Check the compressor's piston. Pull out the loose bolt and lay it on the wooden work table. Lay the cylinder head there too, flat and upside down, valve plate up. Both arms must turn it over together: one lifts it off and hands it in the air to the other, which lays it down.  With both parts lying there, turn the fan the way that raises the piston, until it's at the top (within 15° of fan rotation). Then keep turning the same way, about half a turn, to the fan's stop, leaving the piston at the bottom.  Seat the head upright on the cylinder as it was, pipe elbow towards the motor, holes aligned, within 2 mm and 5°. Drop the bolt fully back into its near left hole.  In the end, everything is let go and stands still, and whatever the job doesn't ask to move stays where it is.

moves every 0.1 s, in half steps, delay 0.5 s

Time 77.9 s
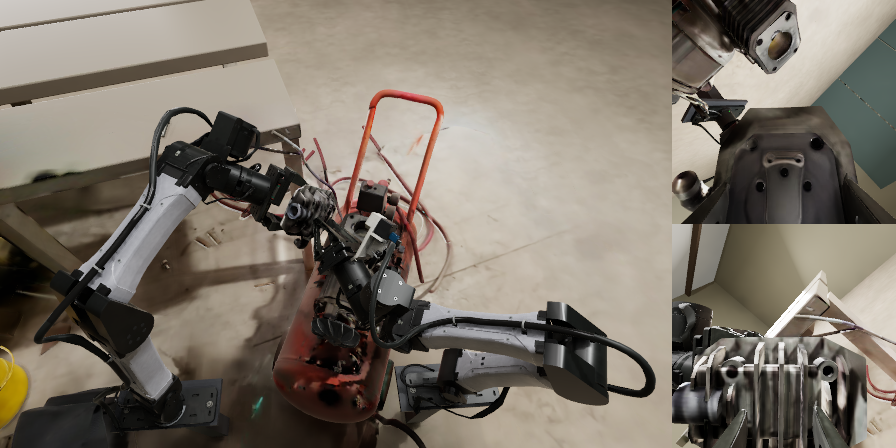C556 R494645353455482587551575542040 L487648361581559502544438565071

L507502491
L507502491
L507502491
L507502491
L507502491
L507502491
R500500500500498500514 L506502493
R500500500500498500512 L506502493
R499500498500498500510 L506502493
R498510501 L502502494
R498510501 L502502494
R498510501 L502502494
R498510501 L502502494
R498510501 L502502494
R498510501 L502502494
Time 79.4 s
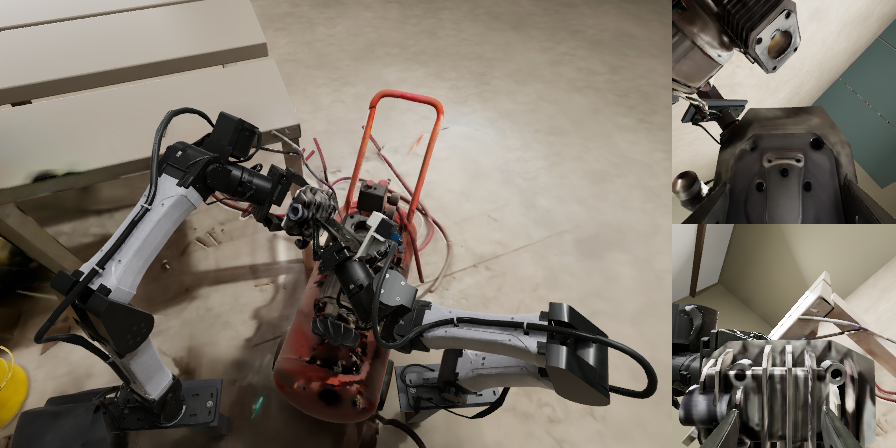C556 R494644352454481587549576543052 L488648361581559502544438565071

R498510501 L502502494
R498508501 L502500494
R498506499 L502498494
R496506499 L502498494
R498506501 L502498494
R498506501 L502498494
R498506501 L502498494
R498506499 L502498494
R498506499 L502498494
R513506485 L501498496
R528504473 L499498496
R552502456 L491500502
R567506446 L479504515
R566516462494508490500 L451508536510492509490
R556534484487514480500 L426508558519486514490
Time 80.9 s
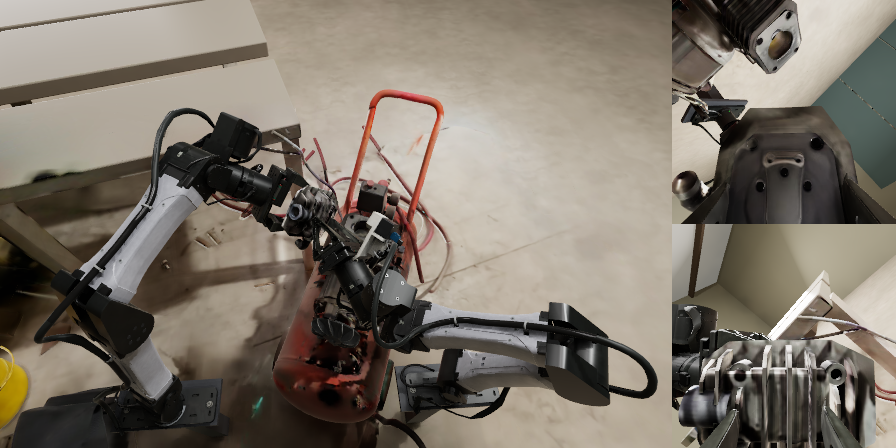C556 R495644352454481587549576543052 L488648361581559502544438565071

R527576522476522460500 L409486558533486515490
R507582543471522457500 L401466549543490516490
R505560541476520473500 L425454537541494509490
R506558547474522474500 L421432530551496510490
R502570552470520465500 L413414522557496512490
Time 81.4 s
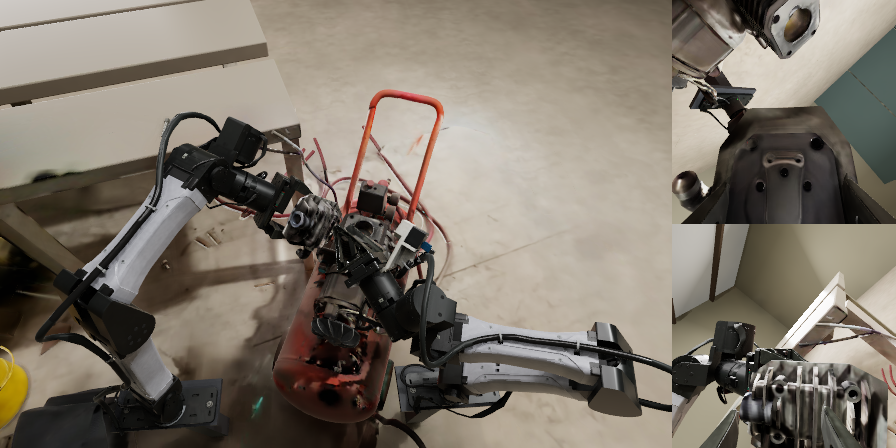C556 R507636342451478584543578546052 L487651358579562496548444567071

R501566548473518470500 L420410517554496509490
R504562547473518472500 L412400517559494510490
R508566548470518467500 L407402514562494515490
R509560542475518470500 L416412512555494513490
R510560540473516470500 L409410512558494516490
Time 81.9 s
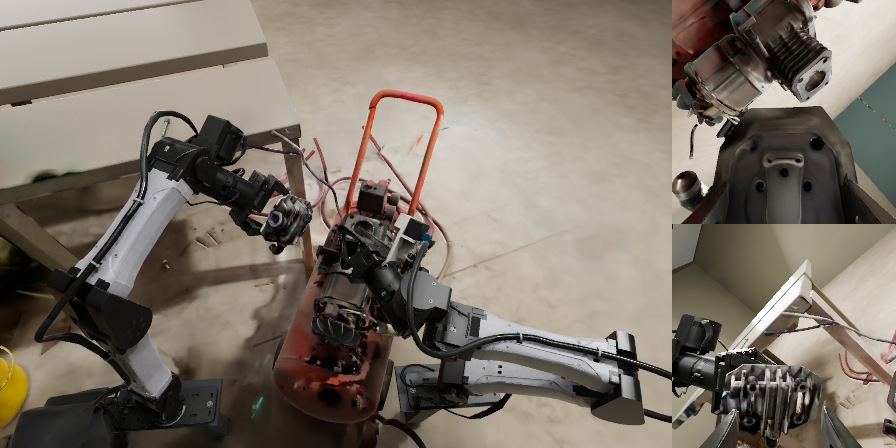C556 R506642348454501589562572531052 L473656362568573504555446564071

R514568541470518465500 L404410511559494520490
R517556538475518470500 L414418510553494519490
R517556538475518470500 L409412508556494522490
R522562539470518467500 L401410506557494526490
R520560534475518470500 L411418507552494523490
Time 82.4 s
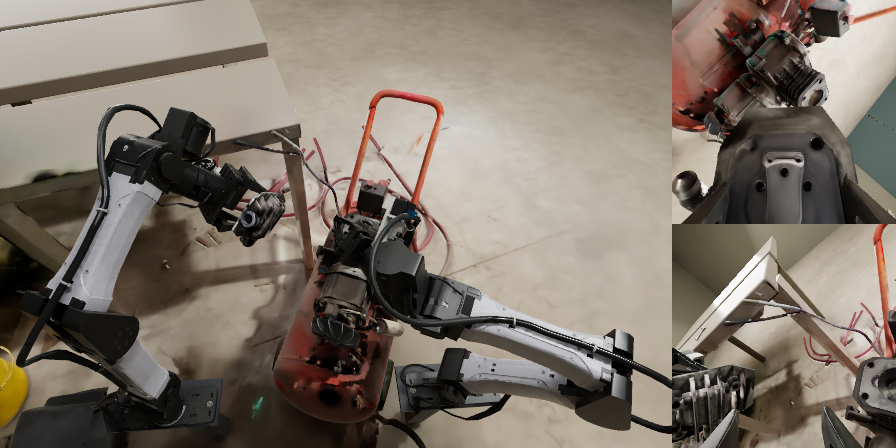C556 R505648355459523588574564518052 L460649363560577520560440552071

R521560535473518470500 L405414507555494528490
R526562534468518464500 L401414504554494531490
R524556534476518468500 L412420505549492526490
R524558534474516468500 L406416503552492531490
R532562534469518462500 L400414501553492535490
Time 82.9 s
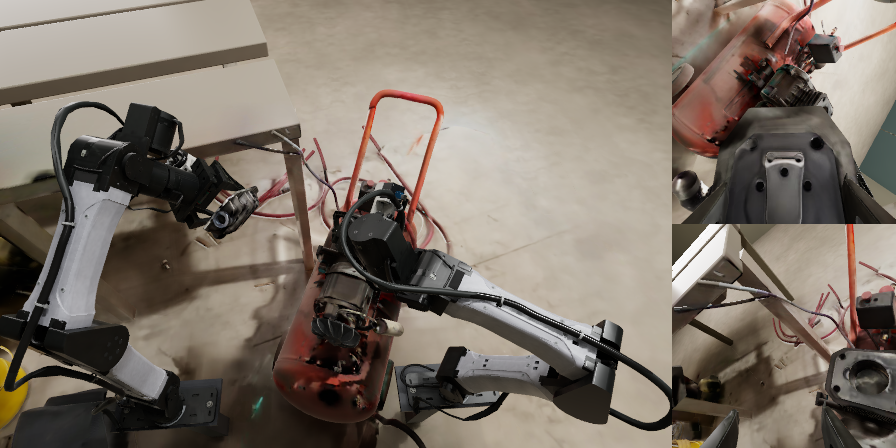C556 R506651361468543584584555504052 L447643363549580535568440542071

R529556531476516466500 L410420502547492532490
R527558530474516466500 L404420501548490538490
R536562529469516460500 L397418498548490542490
R531556529476516466500 L409424500542488536490
R531560529475516464500 L401418499545488541490
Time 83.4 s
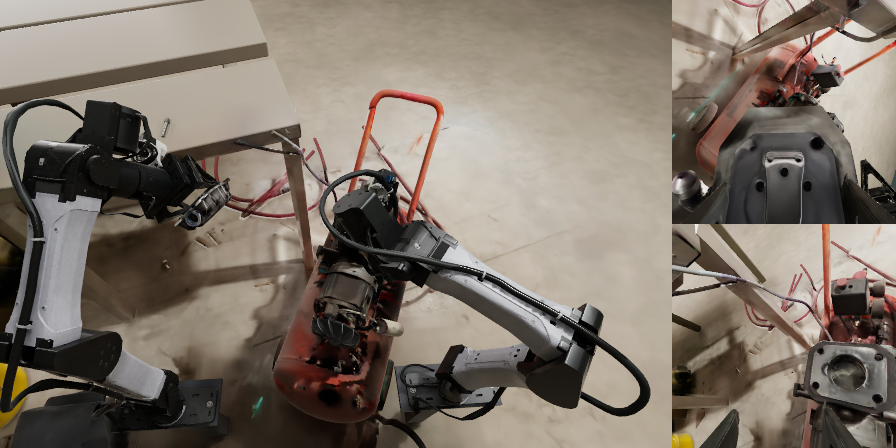C556 R508655365480562576591541491052 L435638363538579548577444532071

R538560527469516460500 L396414500545488546490
R536552529477514464500 L405420499541488540490
R532554526480512467500 L399416503542486545490
R536550520478512467500 L393414506541486549490
R534546518482510468500 L401418504538486544490
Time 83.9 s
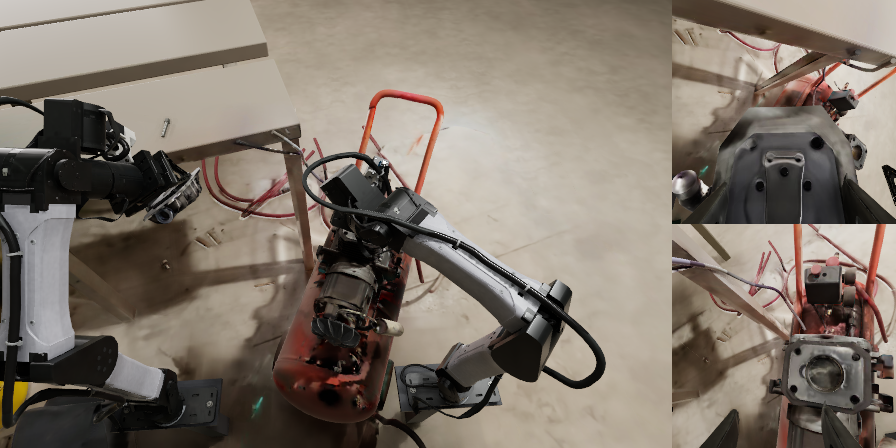C556 R509659369492576565595526482052 L423633364524577559585454525071

R531544515489508472500 L395420504534484549490
R529542508492506475500 L390422509533484553490
R529538506494506476500 L393424510532484550490
R531536507494506476500 L388428517527482551490
R531536507494506476500 L383434524525482551490
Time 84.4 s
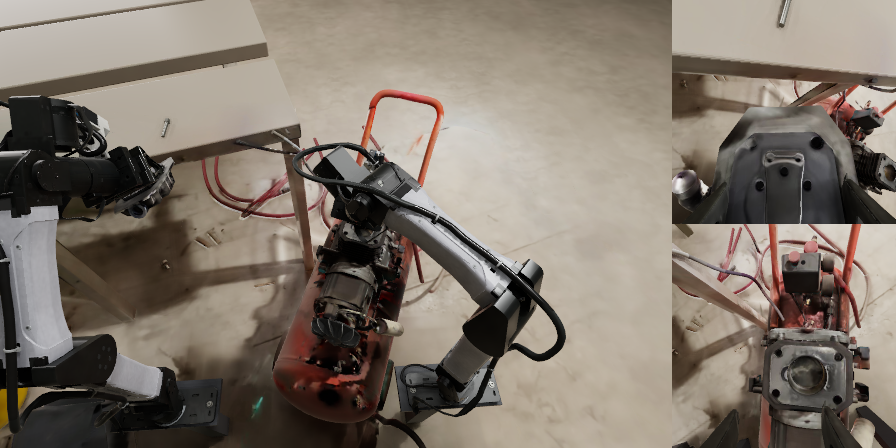C556 R511662373502584554596514475052 L409628366508573568592468523071

R531536507494506476500 L389436527524482548490
R531536507494506476500 L394444537521482543490
R531536507494508476500 L402450548518484538490
R526532509498506479500 L412448548520484533490
R521522508498504483500 L419448554521484529490
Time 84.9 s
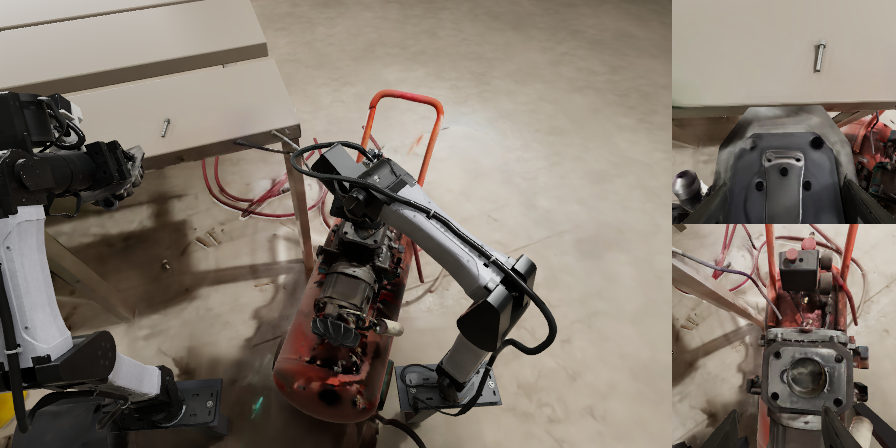C556 R511663373502584554596513475052 L397624371494566574596485522071

R519518505500504485500 L425440552526484526490
R519516505500504485500 L428432551529484524490
R520516503500504485500 L435432524525484521490
R518516503500504485500 L437434516522482518490
R518518503499504487500 L437432516522482518490
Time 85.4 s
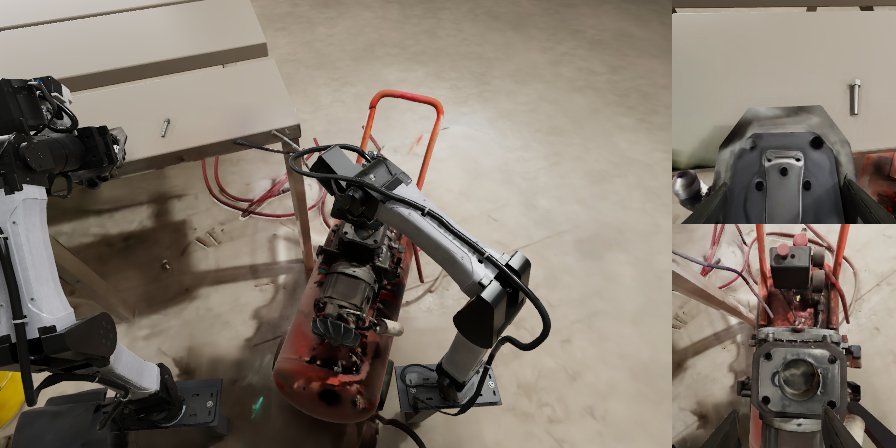C556 R512665374507586551596509473052 L387626383485563576597496522071

R517518505499504487500 L437430518524482519490
R517518505499504487500 L437434516522482518490
R518518503499504487500 L437434510522482518490
R516518502499504487500 L440428500522482518490
R516518502499504487500 L441428496522482518490
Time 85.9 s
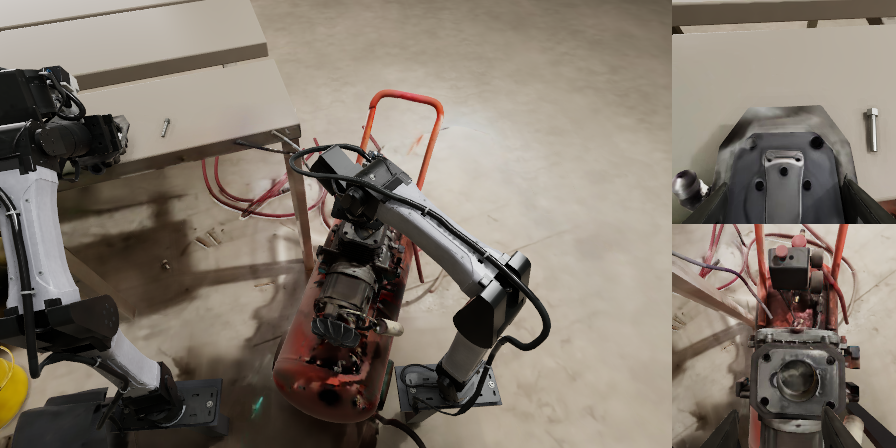C556 R513665374507585551596508473052 L384626393484560578598498522071

R515518504499504487500 L441428496522482518490
R515518504499504487500 L440432498520482518490
R516518502499504487500 L439436502518482517490
R516518502499504487500 L440436498518482517490
R515516504499504487500 L443436488518482517490
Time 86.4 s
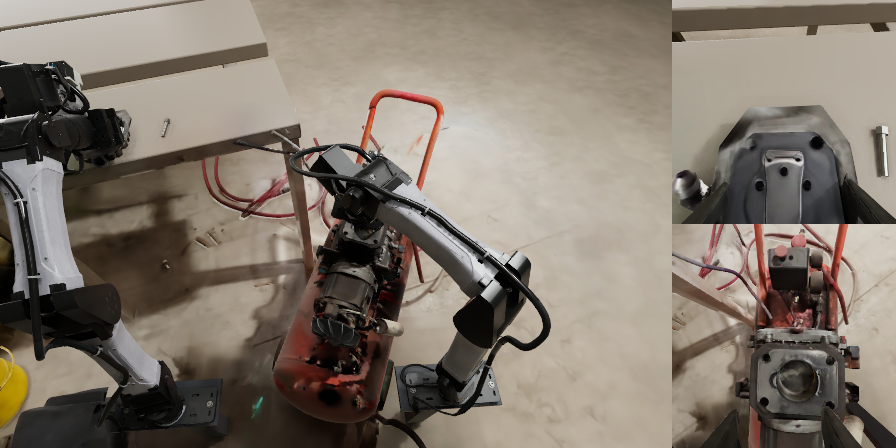C556 R513665374507585551596508473052 L382628398484560579598498522071

R515518504499504487500 L445434483518482517490
R516518502499504487500 L445430481518482517490
R516516502499504487500 L445430481518482517490
R518516503499504487500 L445430483520482518490
R515516504499504487500 L445432483520482518490
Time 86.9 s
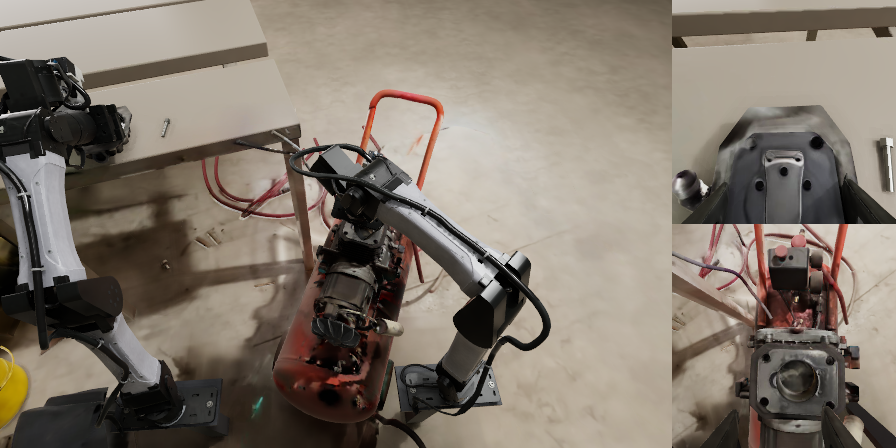C556 R513665374507585551596508473052 L382629401484560578598498522071

R516516502499504487500 L445434483518482517490
R516516502499504487500 L445434483518482517490
R515516504499504487500 L445434483520482518490
R518516503499504487500 L445432483520482518490
R516516502499504487500 L445434483518482517490
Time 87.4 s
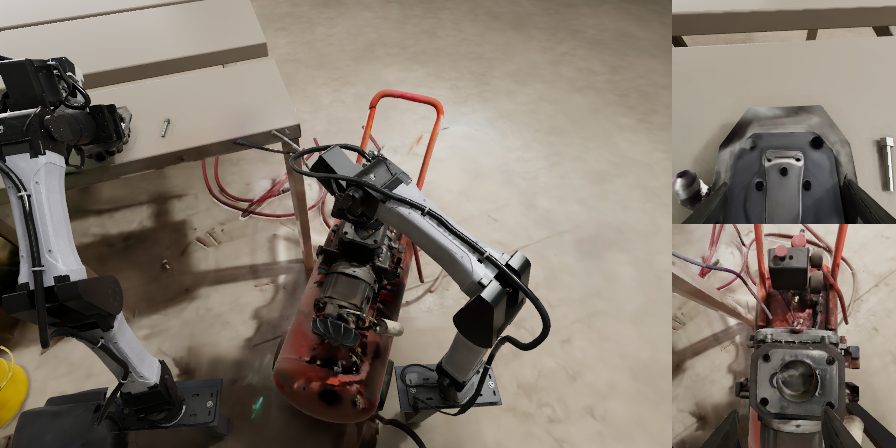C556 R513665374507585551596508473052 L382629401484560578598498522071

R516516502499504487500 L445436481518482517490
R516516502499504487500 L445436481518482517490
R516516502499504487500 L445436481518482517490
R516516502499504487500 L445436481518482517490
R513514504501502490500 L445436481518482517490
R510512503500502492500 L445436481518482517490
R508512500500502494500 L453438481517484515490
R506512500 L469446483513490512490
R505512497 L488462490510496509490
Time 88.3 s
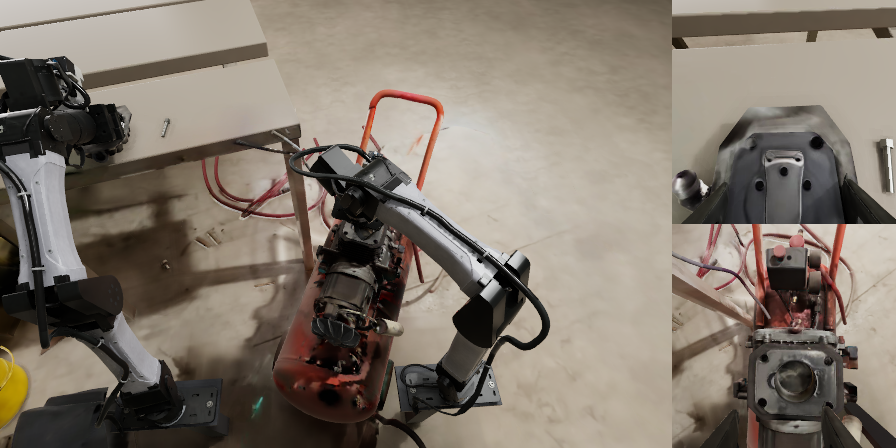C556 R513666374509585551596506472052 L382628401484560579598498522071

R505512497 L495480495505498505490
R505512497 L497486495
R503514497 L497486495
R503514497 L499486496
R503512497 L499486496
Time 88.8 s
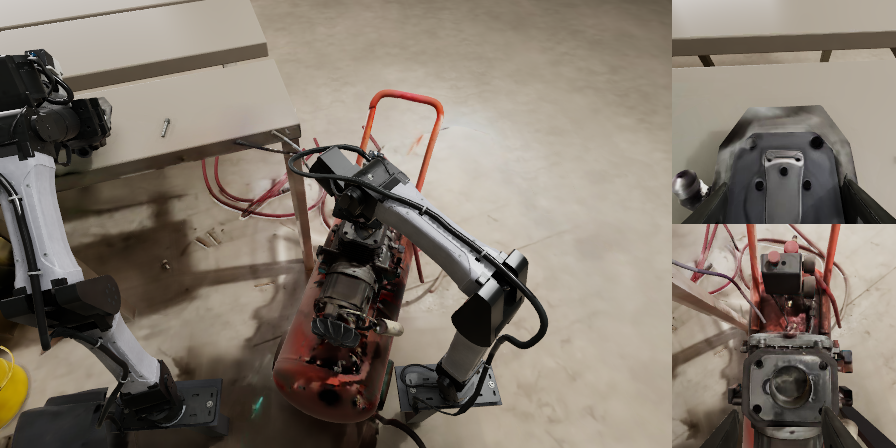C556 R514666375511584552596504472052 L375622399475554581596502529071

R503514497 L499492498
R503514497 L499498498
R503514497 L499502498502500501490
R503514497 L500512492
R503512497 L501508490498500499490
R502510499 L501504488
R501506498 L503500488500500500490
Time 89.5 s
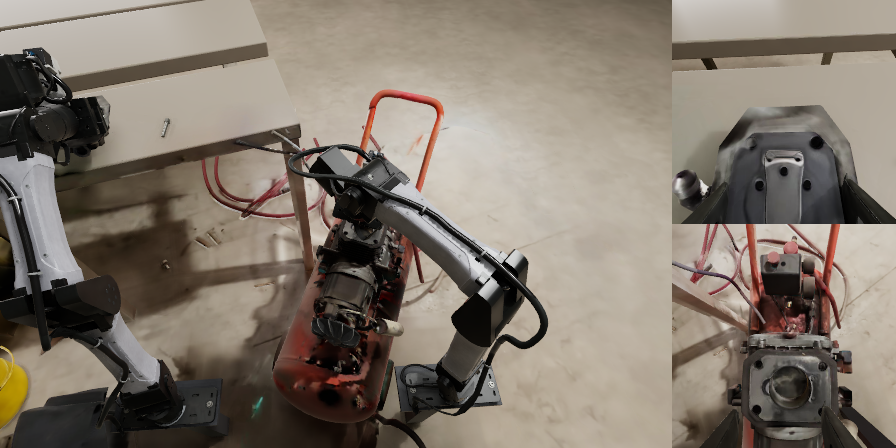C556 R514666375512584552596504472052 L374621400474552581596503529071

R501504498 L503504488
L503500488500500500490
L502502486
L502502486500500500490
L503504488
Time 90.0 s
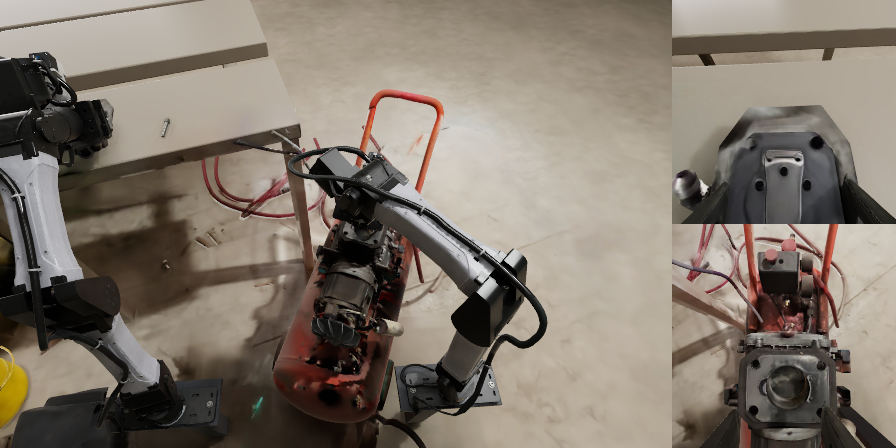C556 R515667374513585552596503472052 L374626401474555580596503529071

L501502488500500500490
L501500488
L504498487500500500490
L504500487
L504502487
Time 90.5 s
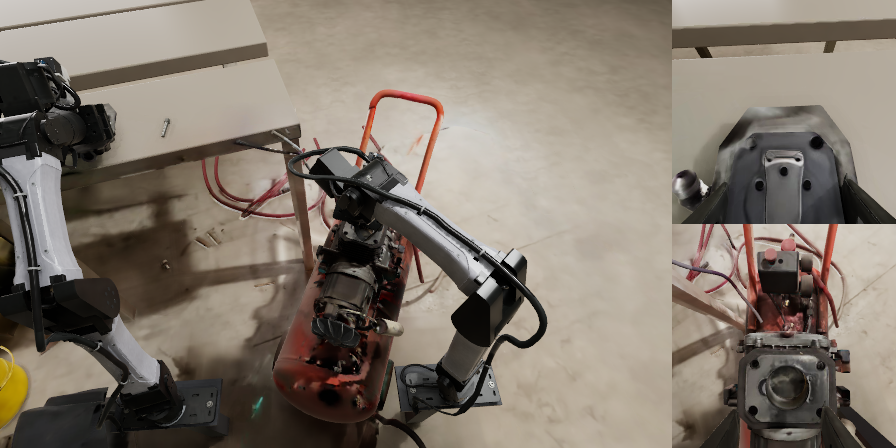C556 R515667374513585552596503471052 L374629402475557578596503529071

L504504487
L504504487
L504510487
L504512487
L504518487
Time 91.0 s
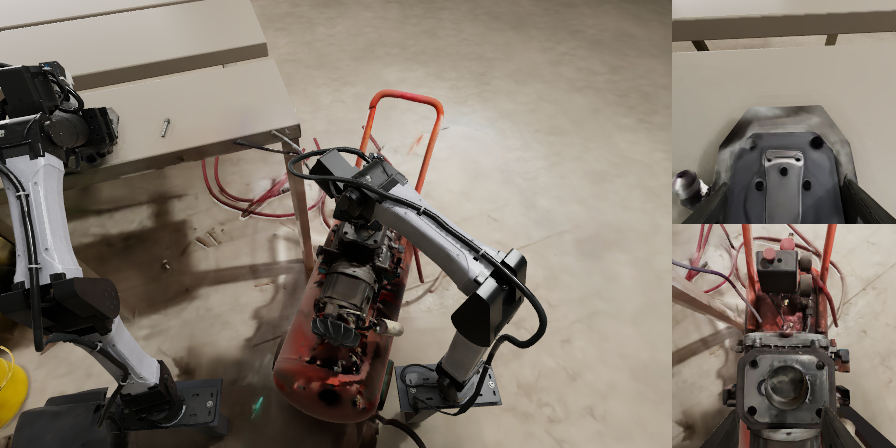C556 R515667374513585551596503471052 L374632402475558578596503529071

L504524487
L503526488494500498490
L503532488492500498490
L503536490490500497490
L503538490490500497490
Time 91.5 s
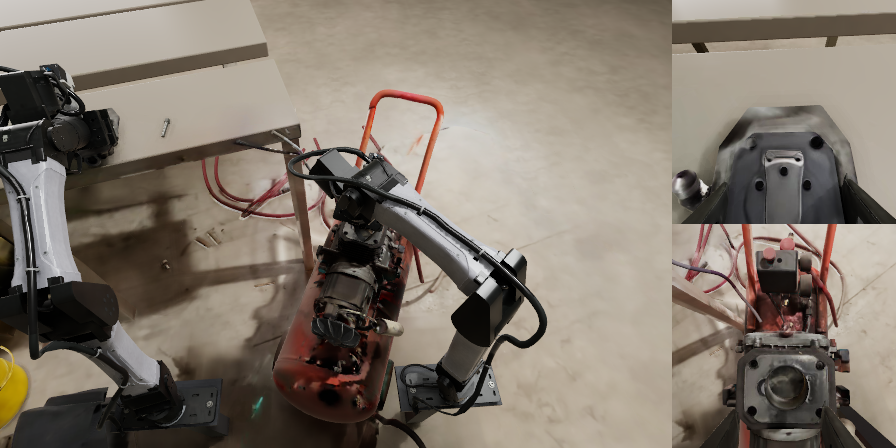C556 R515667374513585551596503471052 L374632402474555579596503529071

L503544490490500497490
L503550490488500497490
L503552490487500496490
L502552492487500496490
L502552492485500496490
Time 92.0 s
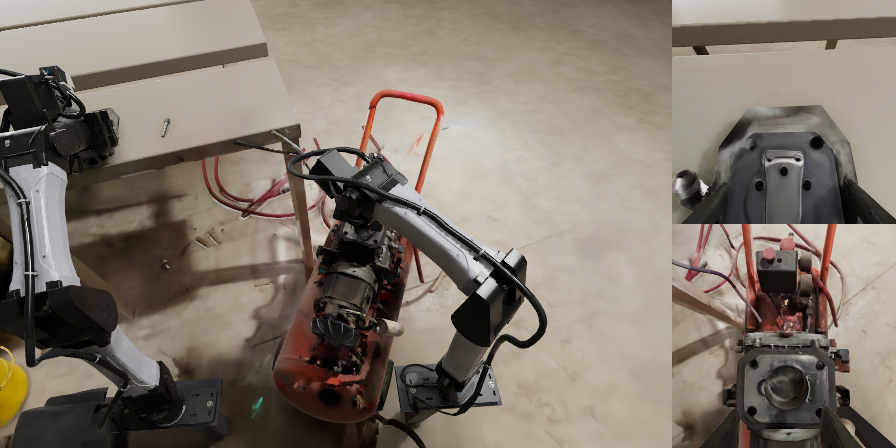C556 R515667374513585551596503471052 L374632402474553581596503529071

L502552492485500496490
L502550492485500496490
L502552492485500496490
L502552492485500496490
L502552492485500496490
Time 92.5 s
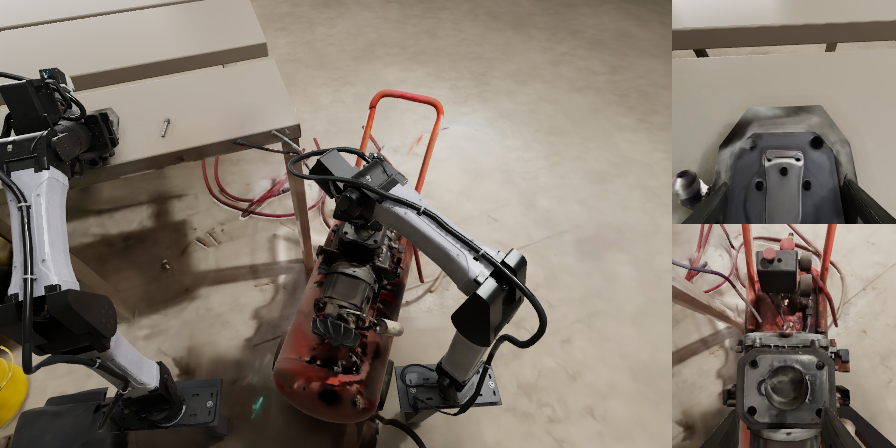C556 R515667374513585551596503471052 L374632402474551582596503529071

L502552492483500495490
L502552492483500495490
L502550492485500496490
L502550492485500496490
L502550492483500495490
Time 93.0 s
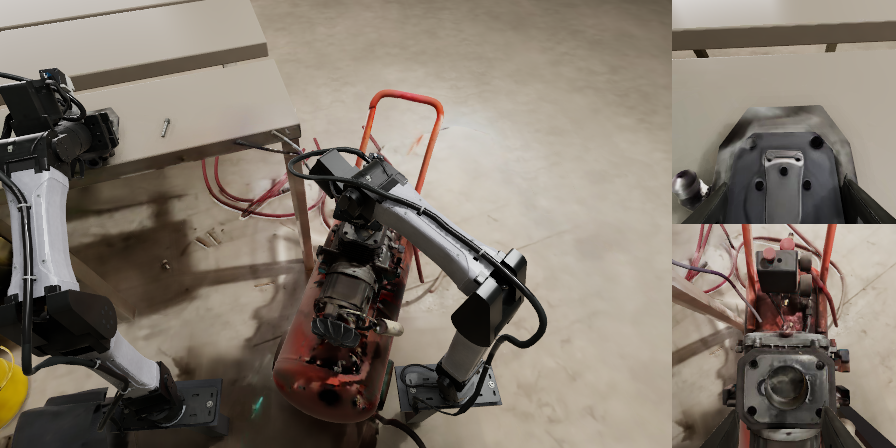C556 R515667374513585551596503471052 L374632402474551582596503529071

L502550492483500495490
L502550492485500496490
L502550492485500496490
L502550492483500495490
L502552492483500495490
L502550492485500496490
L502550492485500496490
L502552492483500495490
L502552492483500495490
L502550492485500496490
L502550492485500496490
L502550492483500495490
L502550492483500495490
L502550492485500496515
L502550492485500496515
L502550492483500495513
L504554495483500495500
L503556497483502495500
L505556497483502495500
L505556497483502493500
L505556497483502493500
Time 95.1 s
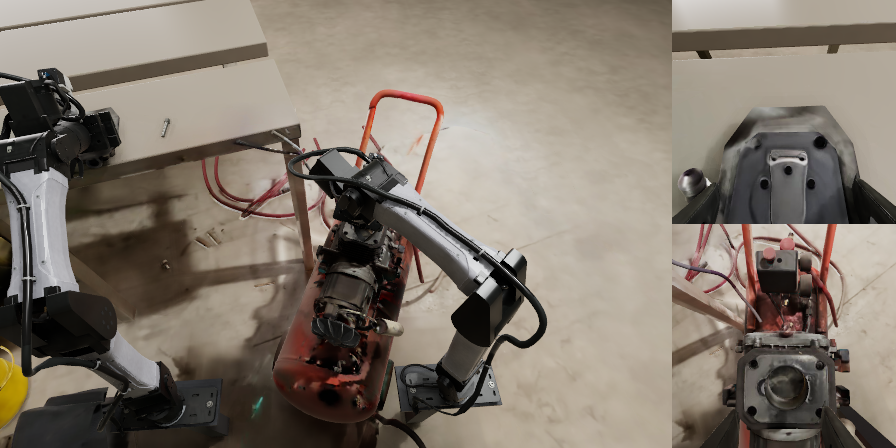C556 R515667374513585551596503471052 L373631401472550582595503530084

L505554497483502493500
L503556497483500493500
L503554497483500495500
L503556497483500493500
L505556497483502493500
L505556497483502493500
L505556497483502493500
L503556497483500493500
L503554497483500493500
L503554497483500493500
L505554497483502493500
L505554497483502493500
L505554497483502493500
L503554497483500493500
L503554497483500495500
L502552499485500496500
L502552499485500494500
L502552499485502494500
L504552499485502494500
L502552499485500494500
L502552499485500496500
L502552499485500496500
L502552499485500494500
L504540499488502497500
L505528497490500497500
L503512497494500498500
L505496497500500500500
L506478493502500501500
L507460489503500503500
L511450474499500502500
L514458464
L518476451492500498500
L520492441492500498500
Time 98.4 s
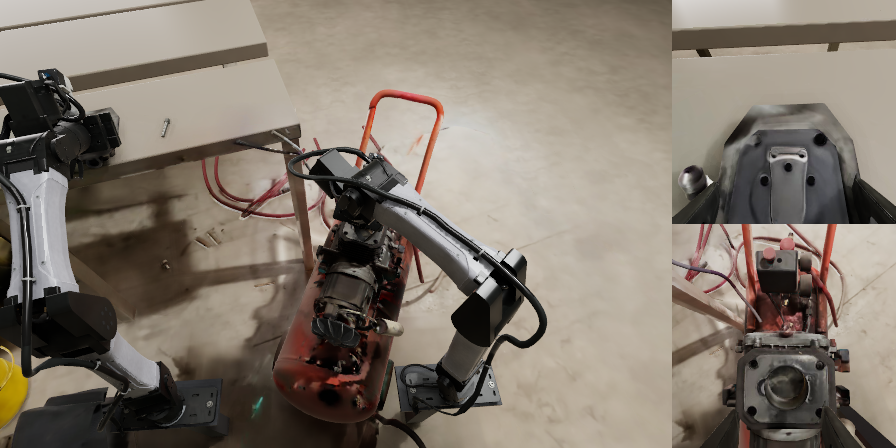C556 R515667374513585551596503471052 L373630401473551582595504530084

L522498436492500498500
L528500427494500498500
L533516424490500497500
L535532427487500494500
L525538455487500494500
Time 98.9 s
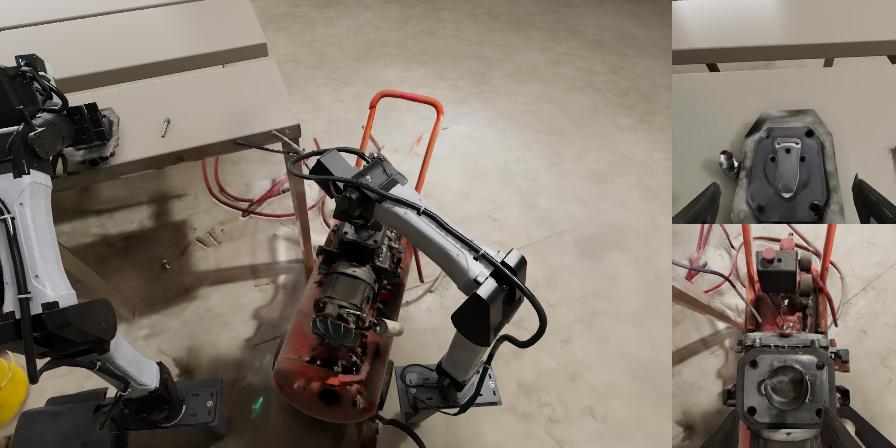C556 R515667374513585551596503471052 L376619392472549582595504530084

L534548466488500490500
L548560470487500486500
L559562467488498482500
L563560468491496481500
L564564472491496479500
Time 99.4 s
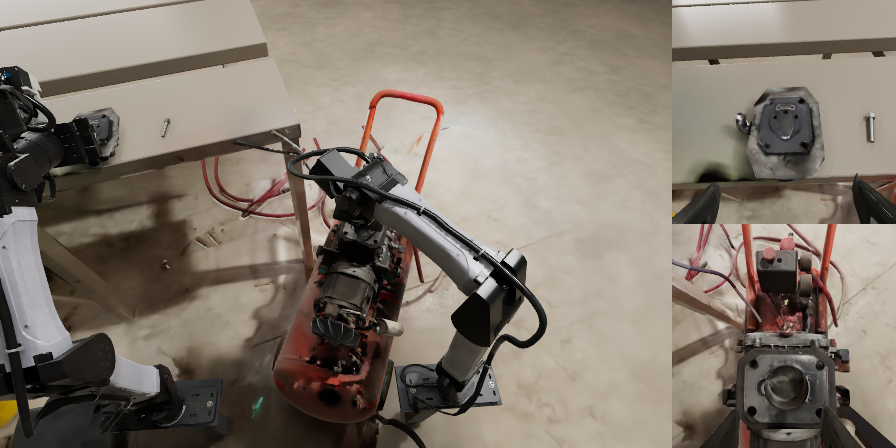C556 R515667374513585551596503471052 L382612375472545585596504529084

L564572478490494476500
L546564492491492481500
L546566492491492481500
L551572489491494481500
L561578484489496480500
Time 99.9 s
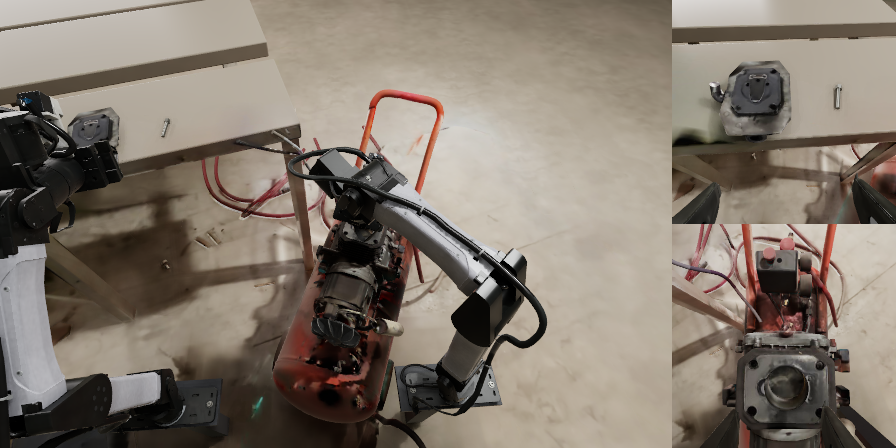C556 R515667374513585551596503471052 L396618366480548585597497525084

L545566488490492485500
L542566489490492485500
L547572488490492485500
L557580482490494483500
L541568488491492487500
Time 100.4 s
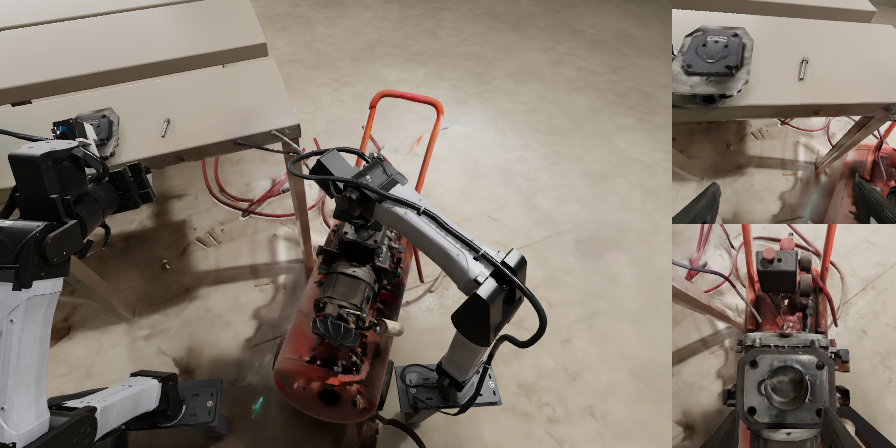C556 R515667374513585551596503471052 L410626361488550586597487521084

L539568486491492487500
L546572484491492487500
L558582479489496487500
L539570486490492491500
L538570483492492492500
